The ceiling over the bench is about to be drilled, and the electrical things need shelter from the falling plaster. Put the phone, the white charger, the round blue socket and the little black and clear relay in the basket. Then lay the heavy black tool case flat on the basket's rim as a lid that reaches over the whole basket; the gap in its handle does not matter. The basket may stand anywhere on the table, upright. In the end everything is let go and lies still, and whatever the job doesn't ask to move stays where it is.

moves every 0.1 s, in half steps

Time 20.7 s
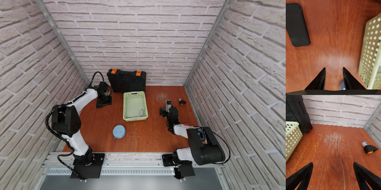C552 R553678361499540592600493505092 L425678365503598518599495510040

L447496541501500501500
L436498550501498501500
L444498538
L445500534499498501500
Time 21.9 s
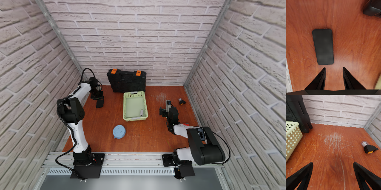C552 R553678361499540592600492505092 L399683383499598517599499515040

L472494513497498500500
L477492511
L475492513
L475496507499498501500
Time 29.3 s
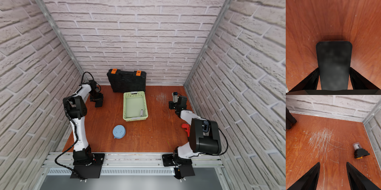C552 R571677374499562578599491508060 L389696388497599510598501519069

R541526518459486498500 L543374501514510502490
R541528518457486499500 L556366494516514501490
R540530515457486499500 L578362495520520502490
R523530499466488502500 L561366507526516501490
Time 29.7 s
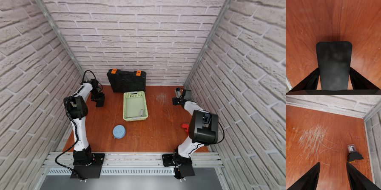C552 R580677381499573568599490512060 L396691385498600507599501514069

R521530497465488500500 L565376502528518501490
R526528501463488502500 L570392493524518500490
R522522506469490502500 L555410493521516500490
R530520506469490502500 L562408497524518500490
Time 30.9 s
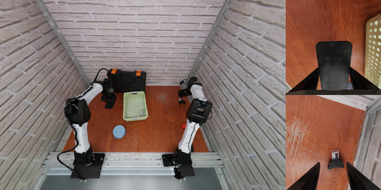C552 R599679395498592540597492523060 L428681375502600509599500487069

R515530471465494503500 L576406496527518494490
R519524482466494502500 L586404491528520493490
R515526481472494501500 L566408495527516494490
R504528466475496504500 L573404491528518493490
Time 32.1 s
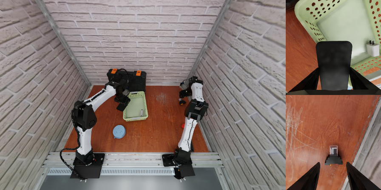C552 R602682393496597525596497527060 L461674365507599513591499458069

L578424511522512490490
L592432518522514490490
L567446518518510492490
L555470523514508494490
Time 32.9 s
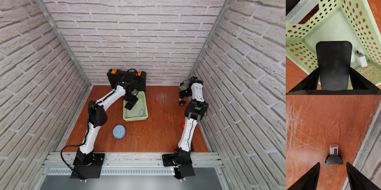C552 R602683393496597524596498527060 L477678371509598515587499451069

R500494503 L521452530518500492490
R502492504 L520448529518500492490
R500490506 L518450527517500491490
R500492506 L521452530517500491490
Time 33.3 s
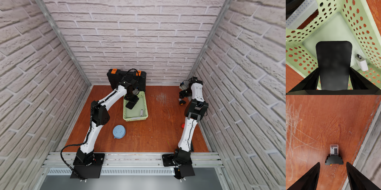C552 R602683393496597523596498527060 L478680374509598515587499451070

R500490506 L520452526515500492490
R502490504 L521452524515500492490
R502492504 L520450523515500492490
R500492503 L517448520515500492490
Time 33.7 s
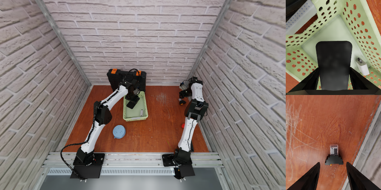C552 R602683393496597523596498527060 L480681376509598515587499451070

R500492503 L514444515515500492490
R500492503 L511442512515500492490
R499492501 L511440512515500492490
R499494501 L512440514515500492490
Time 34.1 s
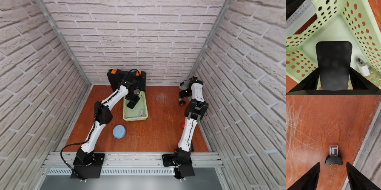C552 R602683393496597524596497527060 L480682376509598515587499451070

R500494500 L512440514517500491490
R500494500 L509446514515500492490
R500494500 L506458508512500495490
R500494500 L506460505510500495490
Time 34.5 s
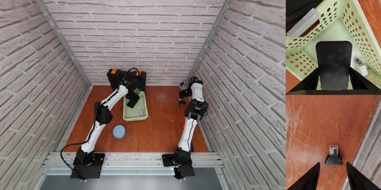C552 R602683393496597524596497527060 L480679377510598518587500451070

R500494500 L506460505510500495490
R499496499 L507466504508500494490
L507476504507500495490
L506488503
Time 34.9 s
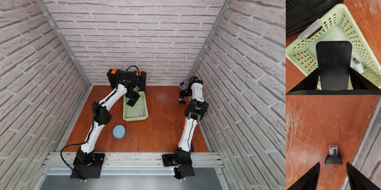C552 R602682393496597525596497527060 L481674378513597522587500451070

L501504501
R499504499 L499514499
R499506499 L497516497
R499506499 L497516497
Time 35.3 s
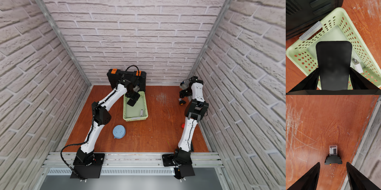C552 R602682393496597525596497527060 L481674378513596523587499451070

R499506499 L499512499
R499506499 L499508501
R500506497 L499506501
R500506497 L500506500
R499506499 L500506500
R499506499 L500506500
R500524500496500502500 L500526500494500503490
R501542501493500502500 L500544500492500506490
R502564504490500502500 L500570500488500508490
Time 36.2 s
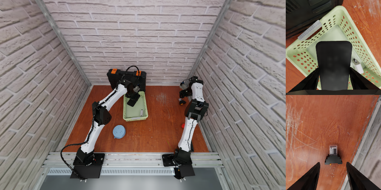C552 R602682393496597525596497527059 L482675378513597522587500451070

R505586507489502503500 L497590497486500509490
R503580506489502503500 L498576496488500508490
R505572507492502503500 L497572497492500506490
R505558510 L500566500494500503490
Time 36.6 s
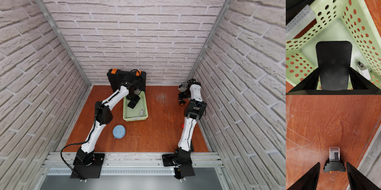C552 R602691393494598520596500527059 L481685378510598517587500451070

R505550512 L499568499494500503490
R502550513 L500558500
R502554507496500502500 L502546504
R500554503493500502500 L502540504499500501490
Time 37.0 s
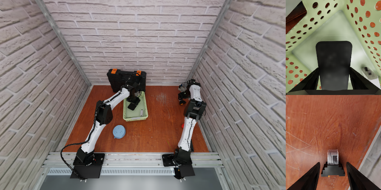C552 R602692395495597522596499527059 L481691377509598516587500451070

R500554503493502502500 L500536500
R500544503 L499532499
R501534501 L496538496494500503490
R503530503 L495540493493500505490
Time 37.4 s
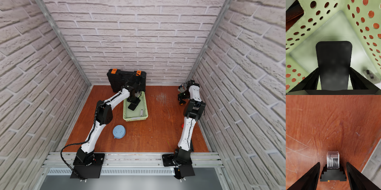C552 R602695395494598520596500527059 L482693378510598517587500451070

R503530503 L497542494493500505490
R501530501 L495542493493500505490
R501530501 L495540493493500505490
R501528501 L494536492493500505490
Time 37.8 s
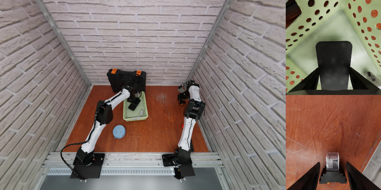C552 R602697395494598520596500526059 L482694378510598517587500451070

R501522499 L494534492493500505490
R501510499 L494534492493500505490
L492534490493500505490
L494530492493500505490
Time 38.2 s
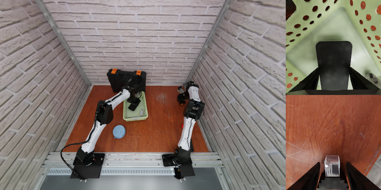C552 R602699395494598519597501526059 L482697378509598516587500451070

L495520493494500503490
L497508497
L499494499
L500492500
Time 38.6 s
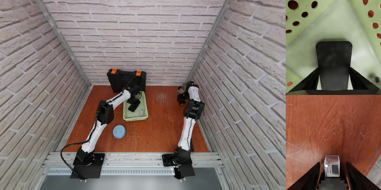C552 R603700395494598519597501526059 L481699377508599514587500451070

R500496500 L500492500
R500494500 L500492500
R500494500 L500492500
R500494500 L500494500
R500494500 L500494500
R500494500 L500494500
R500494500 L500492500
R500494500 L500494500
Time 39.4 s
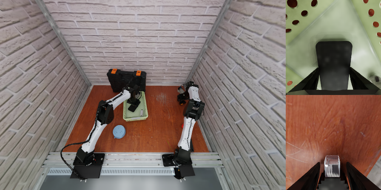C552 R602700395494598518597501526059 L481699377507599513587500451070

R500494500 L501494501
R500494500 L501494501
R500496500500498500460 L501494501501500499514
R500496500500498500460 L501494501501500499511
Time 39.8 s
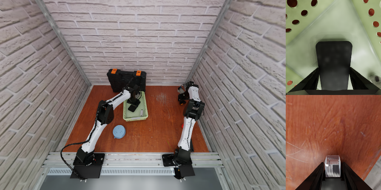C552 R602700394494598518597501526043 L481699377507599513587500451075

R500496503501500499460 L501496501501500499510
R500496503501500499460 L503494503
R502496504501500499460 L501496501
R502496504 L501496501
R502496504 L501468499
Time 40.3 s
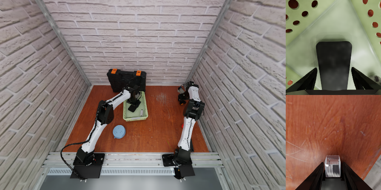C552 R603699394495598518597501526043 L481699377507599514587500451080

R500498503 L500440497
R501478501 L501398499507500495500
R501456501503500500490 L498376496512500492500
R499422501510500498490 L486368479512500492500
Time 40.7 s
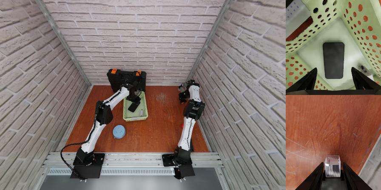C552 R603694396496598521597499526043 L482685378511598519587500451080

R495412493513500498490 L478366467512500492500
R473412479511500497490 L465406447507500495500
R459408474514502496490 L454452429
R448414474517504496490 L451490423
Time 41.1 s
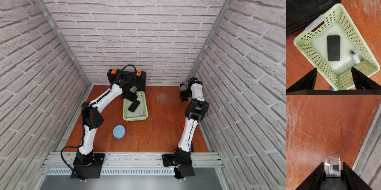C552 R600682390497597523597497525043 L476666369514596524587499451080

R432440479514504496490 L460502431
R424466480510506498490 L464500438
R422484476506506500490 L466496437
R448494486506508500490 L479494460506500497500
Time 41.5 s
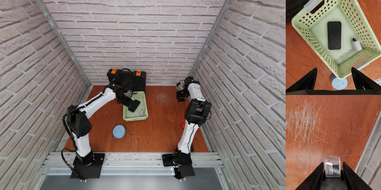C552 R588677384497597525597496525043 L468665357513597522587499451080

R451490483506508500490 L482496457
R448484480507510498490 L482504449
R432482468504510498490 L472512429
R442480480506508500490 L482508449
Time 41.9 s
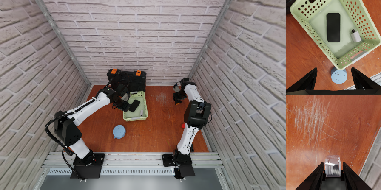C552 R579675379498597524597496522043 L463664347514596523587499451080

R442482480506508500490 L483502453
R445488475504510501490 L482510446
R433492461501510501490 L473518425
R446490473503508500490 L480514444
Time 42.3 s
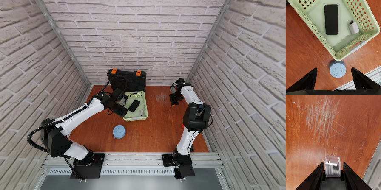C552 R569674374499597524598497520043 L460663337515596524587498450080

R441486476504508501490 L482510449
R441488473504510501490 L479514443
R431492460501510501490 L470522422497496506500
R446492470503508500490 L477516445499496504500
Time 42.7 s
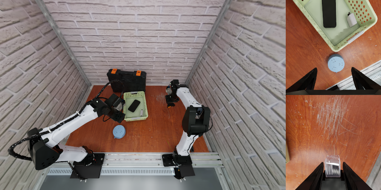C552 R559672368498597524598497519043 L457662327517595525586498450080

R446490473503510500490 L474518445500494506500
R445492469501512501490 L471526439499494507500
R434494460500512500490 L466534421496496507500
R446496467500508500490 L473524443497496506500
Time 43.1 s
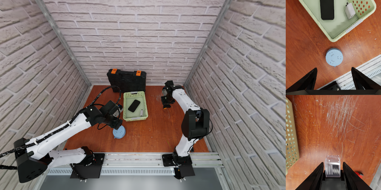C552 R550670364499597524599497517043 L454663318517595526586498450080

R446494465500510500490 L472534448497494506500
R448496459497512500490 L470550446498494509500
R438496449496514499490 L465564431495496509500
R450496460497510500490 L475546453499494507500
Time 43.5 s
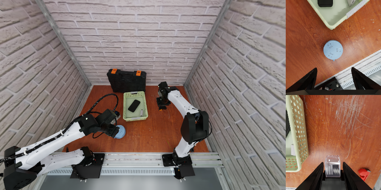C552 R538668359498597524599498515043 L450668306516596525586498450080

R450496457497510500490 L480546468500494506500
R451498456496512499490 L482558473500494506500
R441498449496514499490 L477578466499494507500
R451500459496510499490 L482560475500494506500
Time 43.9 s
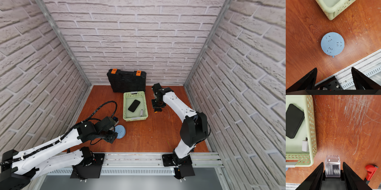C552 R528666353498597523599499513043 L446676299515596524587499450080

R451496459499512499490 L489546485503494503500
R452494457497514497490 L492542490504494501500
R441490452497514497490 L489550485
R453492463499510499490 L488542489502496504500
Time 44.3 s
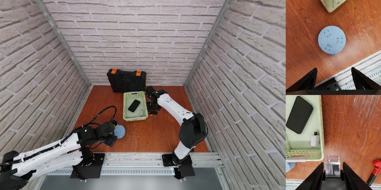C552 R519666346499598521599499511043 L445681296515596524587498451080

R453488468500512500490 L494528497502496504500
R450488469501514499490 L496516504502496504500
R436486464501514499490 L496514504502498504500
R448492472501510499490 L494516503502498507500
